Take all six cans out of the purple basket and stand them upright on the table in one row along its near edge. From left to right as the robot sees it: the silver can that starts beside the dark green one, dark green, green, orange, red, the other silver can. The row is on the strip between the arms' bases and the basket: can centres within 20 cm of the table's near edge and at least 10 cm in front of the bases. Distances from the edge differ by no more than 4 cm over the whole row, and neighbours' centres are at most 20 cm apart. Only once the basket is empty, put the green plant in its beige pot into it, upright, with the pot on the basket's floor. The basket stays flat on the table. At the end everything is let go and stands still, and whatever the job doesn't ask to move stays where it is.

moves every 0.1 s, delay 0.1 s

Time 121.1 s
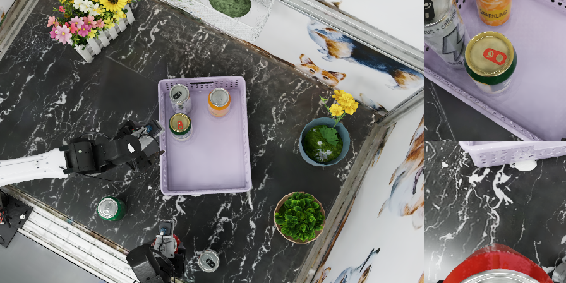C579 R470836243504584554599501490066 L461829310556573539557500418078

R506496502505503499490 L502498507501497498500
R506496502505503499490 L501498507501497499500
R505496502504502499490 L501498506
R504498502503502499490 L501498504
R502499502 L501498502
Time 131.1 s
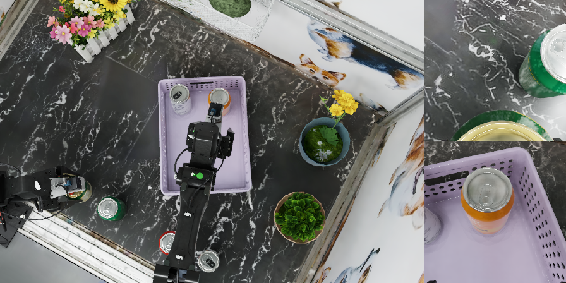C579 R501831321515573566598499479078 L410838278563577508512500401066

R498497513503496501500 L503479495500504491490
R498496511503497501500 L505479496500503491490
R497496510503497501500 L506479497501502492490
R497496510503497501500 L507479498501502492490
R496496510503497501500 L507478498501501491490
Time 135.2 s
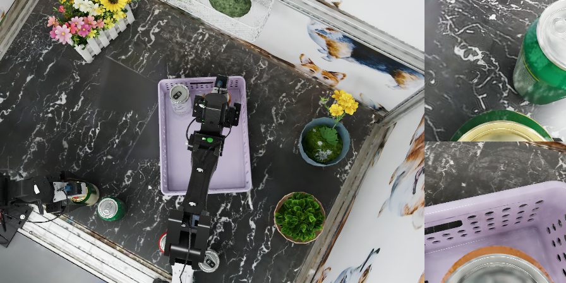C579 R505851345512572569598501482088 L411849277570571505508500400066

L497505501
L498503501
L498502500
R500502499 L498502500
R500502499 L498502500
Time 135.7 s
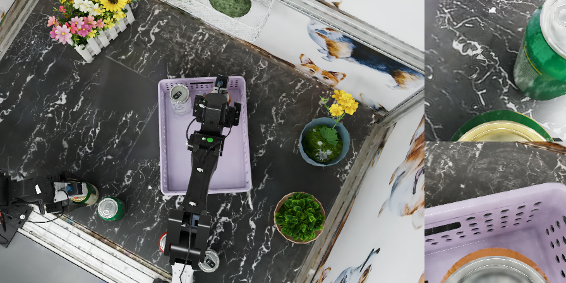C579 R505851345513571569598500482088 L411850277570571505508500400066

R500502499 L498502500
L498502500
L498502500
L498502500
L498502500
L498502500
L498502500
R500501499499500500460 L499502500500500502514
R500501499499500500460 L499502500500500502514
R500501499499500500460 L499501500500500501512
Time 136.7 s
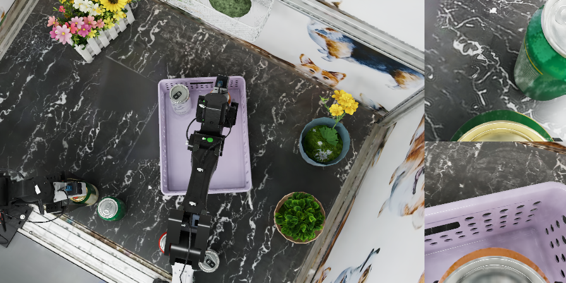C579 R505851345513571569598500482066 L411850277570571506509499400078

R500501499499500500460 L499502500
R500501499499500500460 L499502500
R500501499499500500460 L499502500
R500495499 L499497500
R500488499 L499492499
R500474499 L499482499
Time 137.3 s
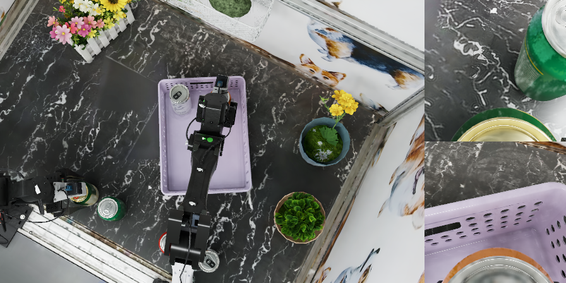C579 R505851345512572568598500482066 L411849277570571506509500400078

R500460499 L500473500
R497440497502501500490 L501463502
R495420496506502499490 L500459504500499502500
R496424500509502498490 L497473503500499503500
R489416490511504498490 L500477508500496504500
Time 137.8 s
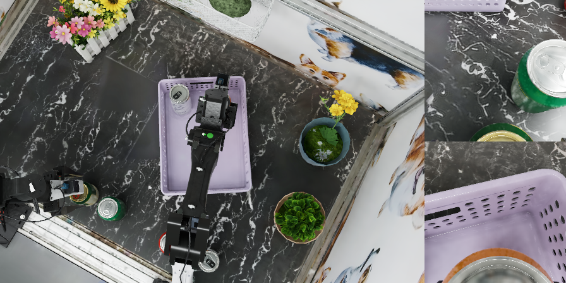C579 R505846341512579560598500480066 L414833277574568506509499400078

R489423493512503498490 L497494507500497506500
R491430497513502498490 L497497506500497505500
R488423491514503498490 L501487510500496503500
R485426482514505497490 L507483516500493502500
R487430484514505497490 L509483514500494501500
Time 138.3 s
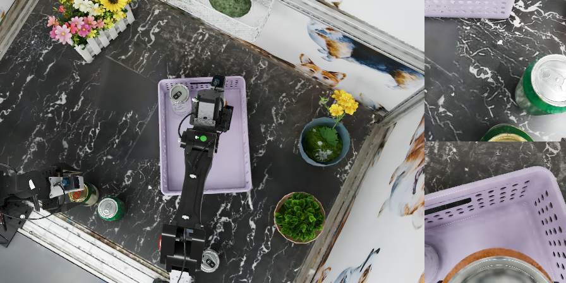C579 R501837336515580558597499476066 L415829280570570509513500401078

R483431479514505497490 L510488516500494501500
R484438478514506498490 L510491517499493502500
R482448469511508498490 L515490522500491501500
R480452464511509498490 L518490524500491500500
R479452465512509498490 L518493524500491499500
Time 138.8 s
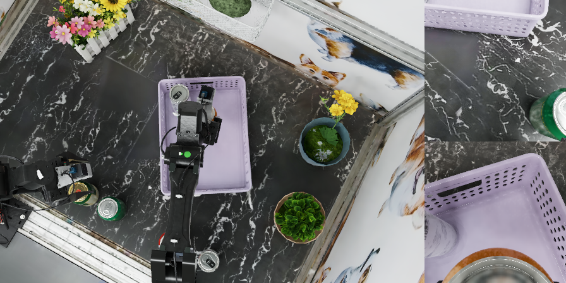C579 R492827324520579558595498470066 L421825287568571515522500402078

R480453465513509498490 L521494526500491498500
R482454465513510498490 L523494526501491497500
R483457464512510498490 L524493527501491496500
R484462463512510499490 L525493527501492496500
R484466462511510499490 L525493528501492496500
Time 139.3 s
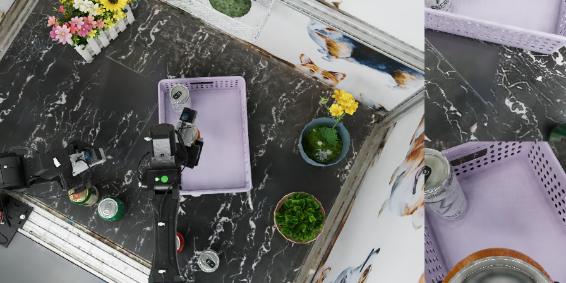C579 R482822310525578558593497464066 L429826296566572523532500405078

R485470461511510499490 L525493528502492496500
R485473462511510499490 L525493527502492496500
R485476461511510499490 L525494528502492496500
R486478462511510499490 L525494528501492496500
R487481462510509499490 L524495529501492496500
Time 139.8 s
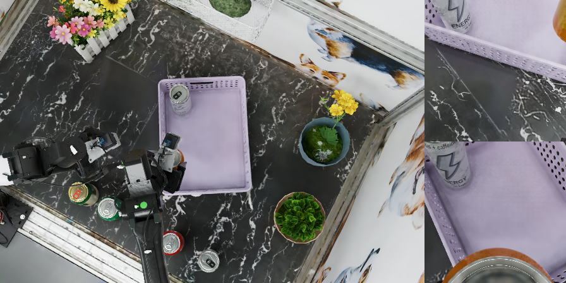C579 R472822294529577557591497459066 L438826305565570529541500409078

R488484462510509499490 L524495529501493497500
R489486462510509499490 L524495529502493497500
R490489461510508499490 L524496529502493497500
R490491462510508499490 L523497528502493497500
R491492462510508499490 L523497528501494497500
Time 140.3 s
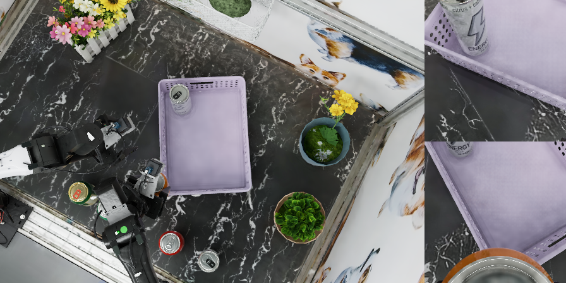C579 R462824278530577557590497456066 L447826315564569535548500412078

R492493463510507499490 L523497529501494498500
R493493464509506499490 L522497528501494498500
R497493468509505499490 L520498526501494498500
R501490476509506499490 L515500521501495498500
R504490480509505498490 L512500518501496499500
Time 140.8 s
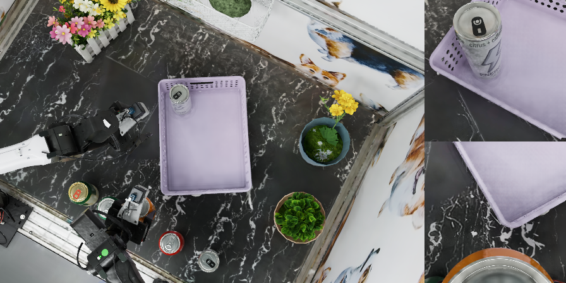C579 R453828264530577557590497457066 L455826323563567539553500415078

R506489484509504498490 L511500517501496499500
R506490485509503498490 L511499516501496499500
R507489488508503498490 L509500514501497499500
R508488491508503498490 L507501513
R509487494508502498490 L505501511
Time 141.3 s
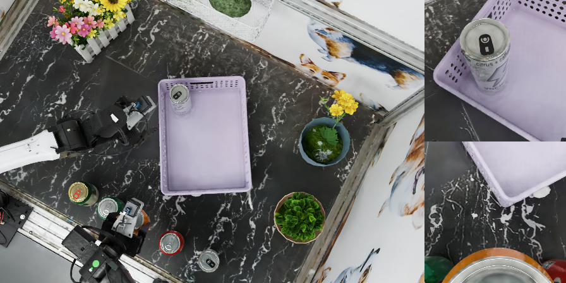C579 R450830258529576557590499456066 L458826327562566541555500417078

R510487495508502497490 L505501511500497500500
R509488495508501497490 L506501511
R509488494508501497490 L506501511
R509488494508501497490 L504503510
R510487497508501497490 L502504508
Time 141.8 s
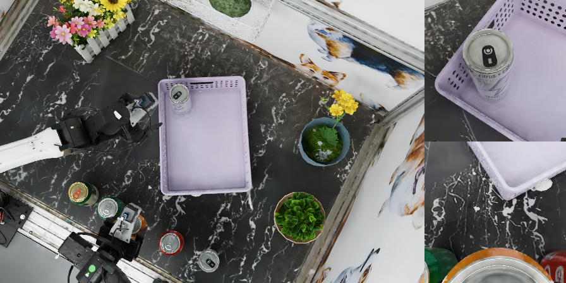C579 R448831256529576558590500456066 L460825329563565542556500417078

R512486500507501497490 L501504507
R513486501507501496490 L500504506
R513486502507501496490 L499505506
R513486502507501496490 L499505506
R512486502507501496490 L499505506
